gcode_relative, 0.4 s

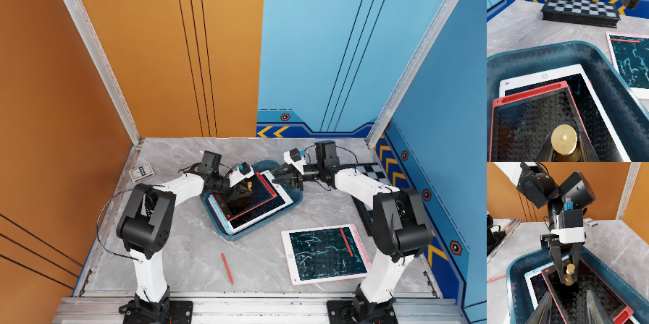R 379 -56 196, 3 98 -22, 100 -3 -1, 36. L 380 33 109, 12 -84 -52, -98 -18 7, 25. Camera -126 54 875, 64 0 -77, 0 -100 0

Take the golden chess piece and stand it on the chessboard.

T1 G91 G1 X0.2 Y1.5 Z0.3 A-0.1 B-0.4 C-0.1 S35.6
T2 G91 G1 X3.7 Y-11.6 Z0.5 A0.2 B0.3 C-2.2 S21.0
